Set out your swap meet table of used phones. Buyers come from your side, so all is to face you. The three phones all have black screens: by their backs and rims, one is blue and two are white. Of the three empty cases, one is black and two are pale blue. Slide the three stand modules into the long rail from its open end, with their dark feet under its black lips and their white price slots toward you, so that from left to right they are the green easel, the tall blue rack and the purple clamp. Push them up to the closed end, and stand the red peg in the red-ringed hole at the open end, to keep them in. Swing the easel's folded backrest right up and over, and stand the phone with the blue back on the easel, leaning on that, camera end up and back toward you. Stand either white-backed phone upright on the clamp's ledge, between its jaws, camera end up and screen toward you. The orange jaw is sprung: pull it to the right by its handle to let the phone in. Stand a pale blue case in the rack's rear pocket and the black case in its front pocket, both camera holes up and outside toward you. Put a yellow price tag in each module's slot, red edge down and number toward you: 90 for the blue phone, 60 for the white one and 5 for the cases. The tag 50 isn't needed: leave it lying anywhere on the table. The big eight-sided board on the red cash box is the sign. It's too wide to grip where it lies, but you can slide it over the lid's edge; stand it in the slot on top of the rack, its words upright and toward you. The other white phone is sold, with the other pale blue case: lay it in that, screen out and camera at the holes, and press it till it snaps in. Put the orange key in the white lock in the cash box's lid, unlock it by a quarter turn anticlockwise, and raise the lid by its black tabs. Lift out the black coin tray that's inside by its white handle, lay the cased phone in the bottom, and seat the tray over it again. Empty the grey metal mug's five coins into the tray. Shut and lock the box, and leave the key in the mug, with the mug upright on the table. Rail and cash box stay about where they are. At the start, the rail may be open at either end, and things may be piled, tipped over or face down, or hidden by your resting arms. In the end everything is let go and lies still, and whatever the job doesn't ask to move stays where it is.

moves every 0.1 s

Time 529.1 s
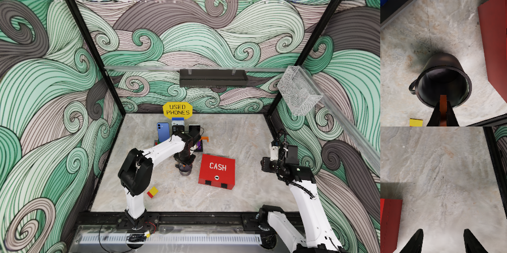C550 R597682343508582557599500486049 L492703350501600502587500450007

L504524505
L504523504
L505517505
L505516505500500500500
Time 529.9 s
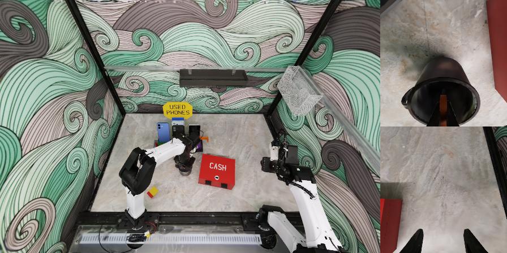C550 R597682343508582557599500486049 L492709350501600501587500450007

L501516501
L502513502
L503511503
L503511502
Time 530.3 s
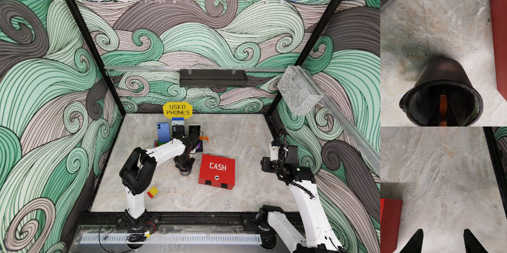C550 R597682343508582557599500486049 L492710349501600501587500450007

L502511502
L502511502
L501509501
L501505501
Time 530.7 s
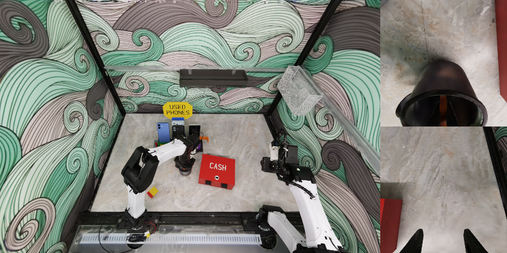C550 R597682343508582557599500486049 L492713350500600500587500450007

hold
hold
hold
hold
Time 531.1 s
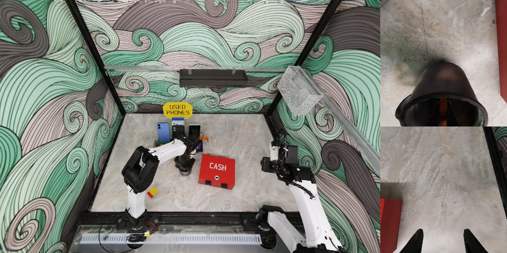C550 R597682343508582557599500486049 L492713350500600501587500450007

L500500500499500500514
L500500500499501500514
L500500500500501500509
hold
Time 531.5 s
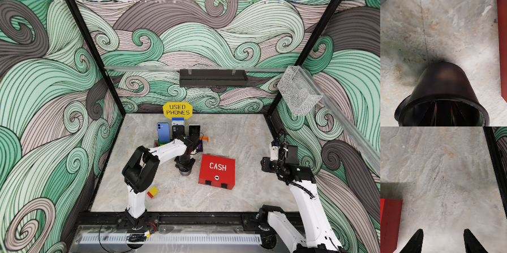C550 R597682343508582557599500486049 L492714350500600500587500450020

L501498500
hold
hold
hold
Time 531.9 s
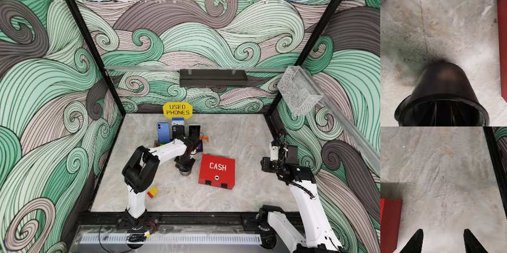C550 R597682343508582557599500486049 L492714350500600500587500450020

hold
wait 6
L494482492496500503500
L487466484493500506500
L490450488495500504500
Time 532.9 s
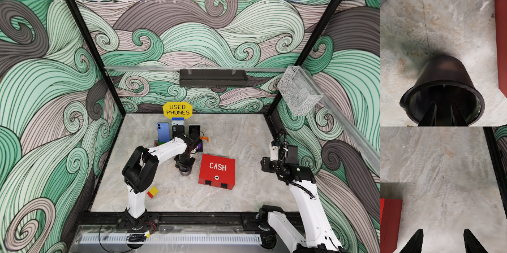C550 R597682343508582557599500486049 L491709349497600497586501450020

L492442492498500501500
L488440499505498495500
L482442503510497491500
L456453499514494489500
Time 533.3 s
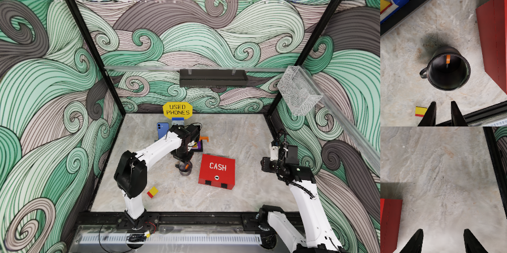C550 R597682343508582557599500486049 L488691350503600504587500452020

L436462497517491488500
L422474487516490491500
L422479486517490493500
L436484488515492495500
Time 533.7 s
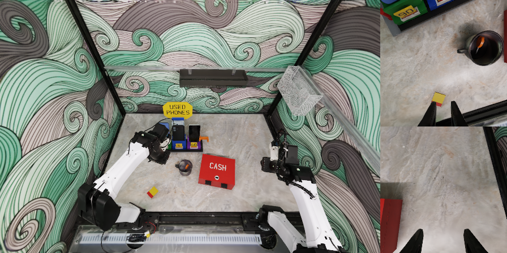C550 R597682343508582557599500486049 L461681345508597522594500466020

L445489491513494497500
L464494496510496498500
L476499498506496498500
L491501501504499498500
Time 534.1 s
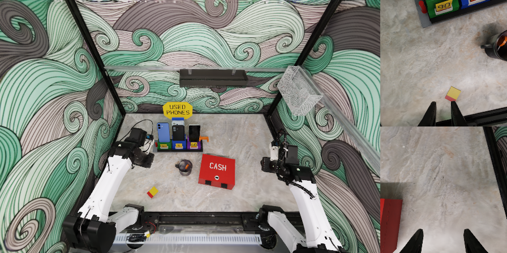C550 R597682343508582557599500486049 L446678342506595531597502475020

L499502504503501498500
L503502504502501498500
L503502505503501498500
L503502505503500498500
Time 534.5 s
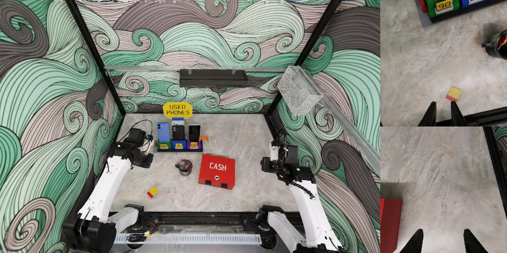C550 R597682343508582557599500486049 L446678341506595531597502474020

L503501505503500498500
L503500505503500498500
L502499504502500498500
L502499502
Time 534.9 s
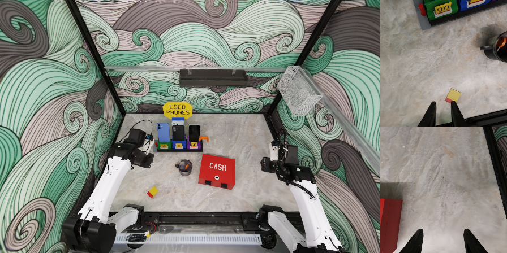C550 R597682343508582557599500486049 L447678342508594533597501474020

L501500501
hold
hold
hold
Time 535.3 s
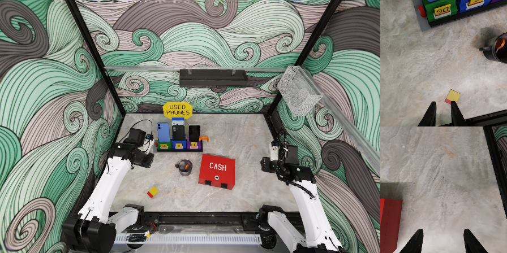C550 R597682343508582557599500486049 L447678343508594533597501474020

hold
hold
hold
hold
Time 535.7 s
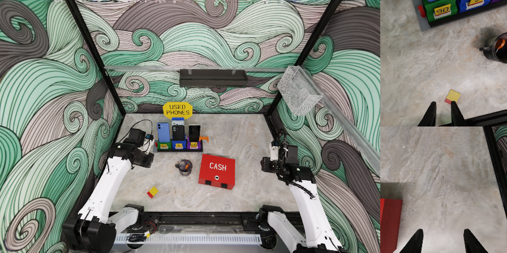C550 R597682343508582557599500486049 L447678343508594533597501474020

hold
hold
hold
hold
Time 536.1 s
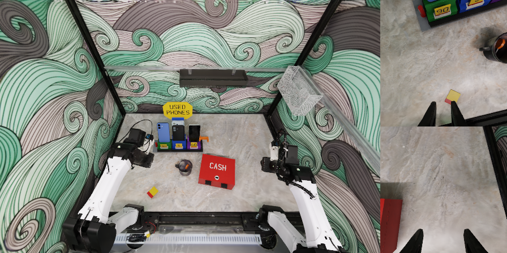C550 R597682343508582557599500486049 L447678343508594533597501474020

hold
hold
hold
hold
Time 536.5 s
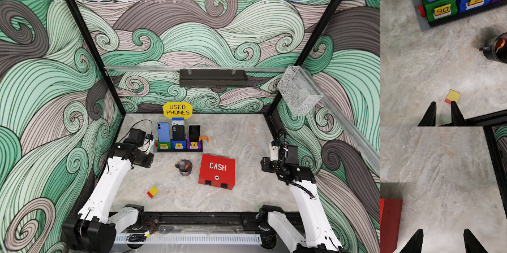C550 R597682343508582557599500486049 L447678343508594533597501474020

done
